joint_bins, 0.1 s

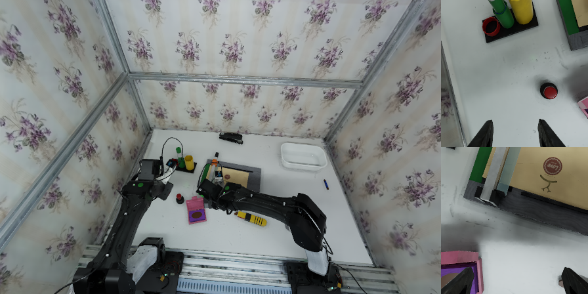R joints 64 117 91 -46 22 52, 251 83 93, 48 10 -87, 16 -99 -2, 87. L joints 2 57 48 -49 -1 25, 255 318 165, 54 3 -84, -32 -92 -24, 46. Camera -127 58 889, 65 4 -76, 7 -100 1

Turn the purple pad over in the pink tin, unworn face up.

134 132 135 125 130 131 237 137 133 132 125 136 128 124
